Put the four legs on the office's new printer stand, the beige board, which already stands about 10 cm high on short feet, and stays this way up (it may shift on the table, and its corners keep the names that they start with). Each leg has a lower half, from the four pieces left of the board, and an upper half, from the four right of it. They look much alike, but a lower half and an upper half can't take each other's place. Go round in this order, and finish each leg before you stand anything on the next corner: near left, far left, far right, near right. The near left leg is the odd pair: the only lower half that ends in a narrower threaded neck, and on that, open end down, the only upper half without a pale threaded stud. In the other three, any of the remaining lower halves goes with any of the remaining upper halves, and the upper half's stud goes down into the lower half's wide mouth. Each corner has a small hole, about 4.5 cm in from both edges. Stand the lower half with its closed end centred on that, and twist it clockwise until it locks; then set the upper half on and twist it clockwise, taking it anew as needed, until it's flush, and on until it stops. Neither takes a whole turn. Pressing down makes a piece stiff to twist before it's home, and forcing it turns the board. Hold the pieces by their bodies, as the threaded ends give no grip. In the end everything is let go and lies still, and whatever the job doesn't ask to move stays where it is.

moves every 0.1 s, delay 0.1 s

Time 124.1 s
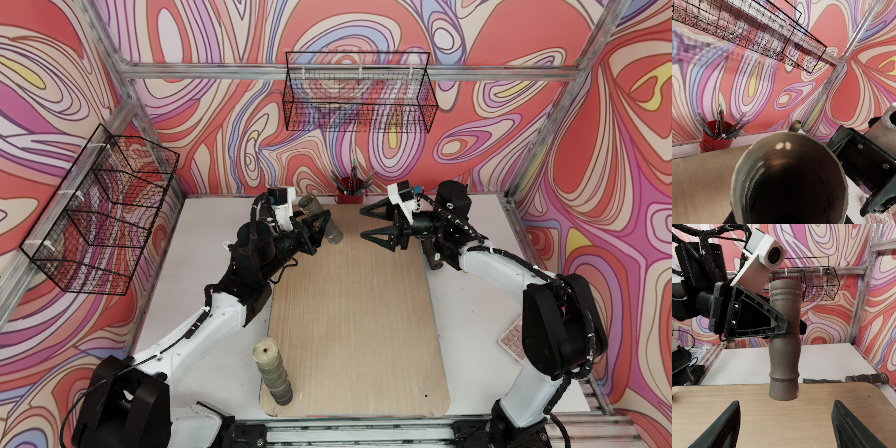C551 R519645373400503504504506600065 L494638377557506582576459450036

R533521526497522497500 L480513515488482515500
R533524528497523497500 L479516515487482515500
R533524530497523497500 L479521515485482516500
R533522531499523497500 L479527516484482516500
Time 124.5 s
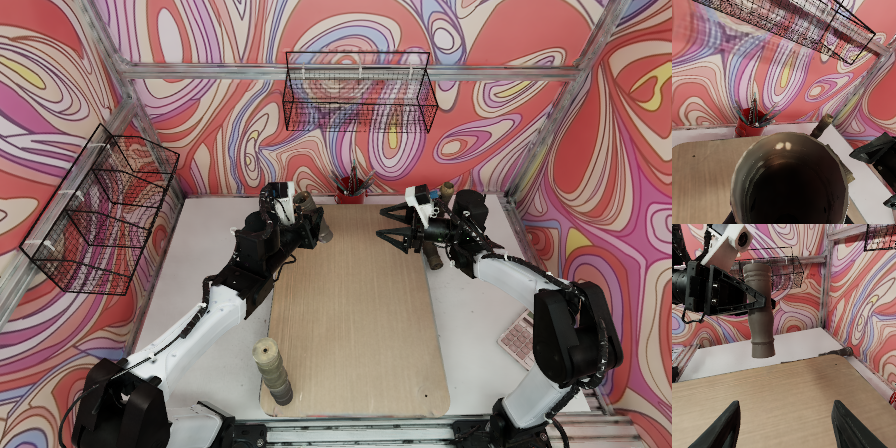C551 R529652379403507524525510596065 L489641381541521589587463468036

R534521531499523497500 L478530516483482517500
R534521530500523497500 L477529514484482517500
R534520530500523497500 L477527513484482517500
R535520530500523497500 L476525512484482517500
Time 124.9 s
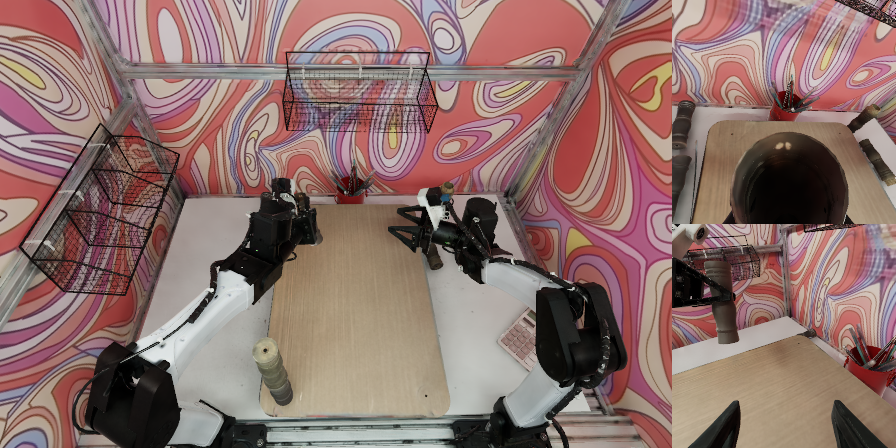C551 R539659388411511545546511588065 L484650386522540589596473489036

R535521530500523497500 L476525511484482516500
R536523531500523496500 L474526510484481516500
R536526531499523496500 L474527508484481516500
R537529532498523496500 L473527507484480516500
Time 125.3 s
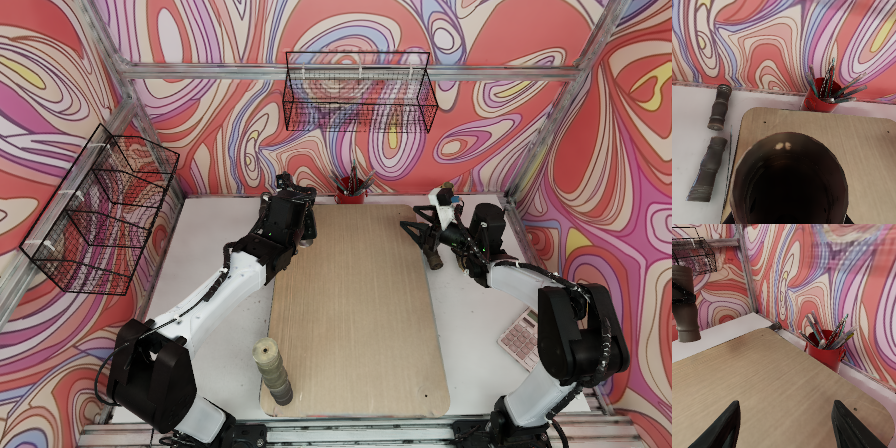C551 R549663395423514562564509577065 L479656390501553585599487507036

R537534532497524496500 L479520502488485512500
R538535532497524497500 L483512498492490509500
R538534531497524497500 L488505495495494506500
R539532531498524497500 L492501497497496504500
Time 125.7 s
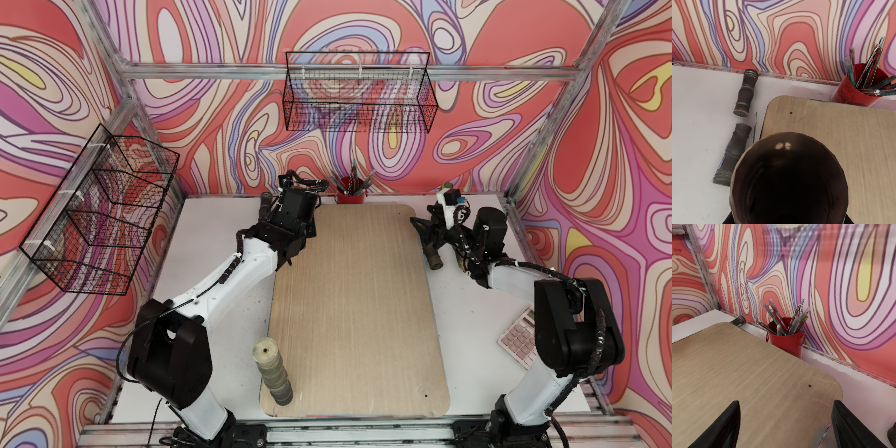C551 R559671403439519577579508561065 L475662391488560579598496518036

R539531531498524497500 L494499498498497503500
R539531530498524497500 L495499499498498503500
R539530530499525498500 L496500499498498502500
R540527531500525498500 L497502499
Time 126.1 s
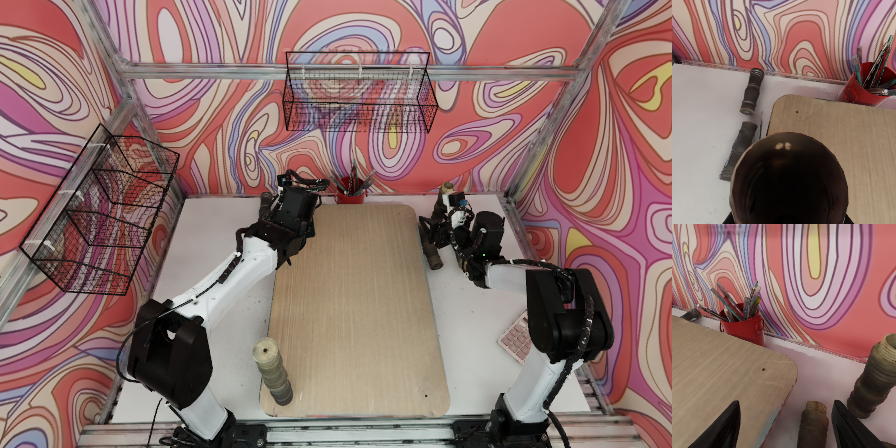C551 R569681410457525587590506543065 L474661391485560578598498520036

R538522531502525498500 L498503499
R534516530503523498500 L499502500
R530510526504520499500
R522503520505514500500
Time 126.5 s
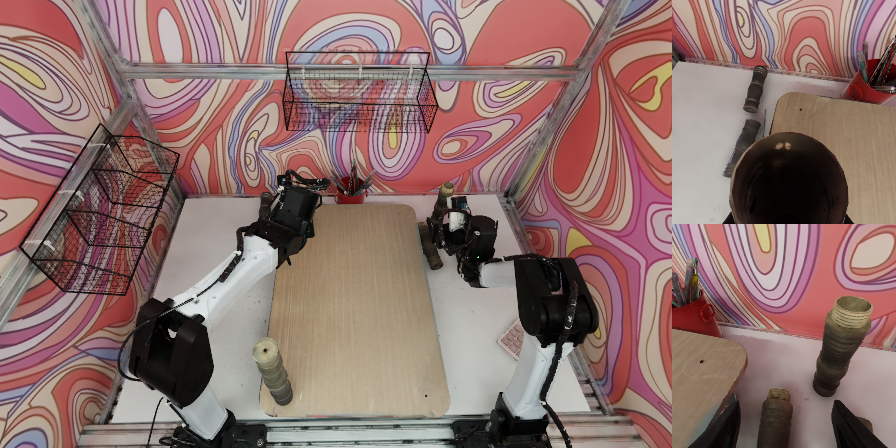C551 R578690416477529593597503524065 L473662391484562577598500521036

R518502517505512500500
R516502516505511500500
R515504516504511500500
R513505515504510500500
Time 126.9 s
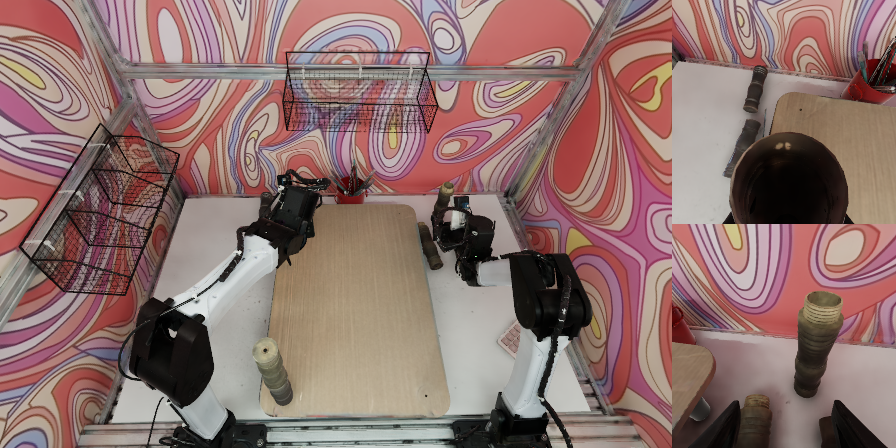C551 R581691419484528595599501516065 L474661391484562577598499521036

R512504514504509500500
R511504513504508501500
R511503513504508501500
R510503513504508501500
